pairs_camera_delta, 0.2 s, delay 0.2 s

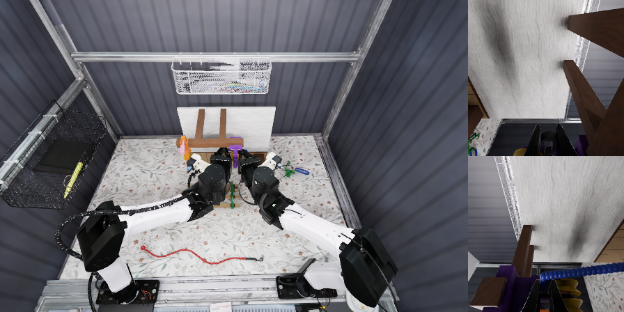R 27 -11 767, -31 -73 61, 0 64 77, 8. L -35 -22 776, 10 -76 64, 0 -64 -77, 13. Camera 891, 0 -64 -77

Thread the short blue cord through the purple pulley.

R: position x=+0 y=+0 z=-2 rotation rx=+0.2 ry=-0.1 rz=+0.2 grip=+18 | L: position x=+0 y=-1 z=-1 rotation rx=+0.0 ry=+0.4 rz=-0.3 grip=-13
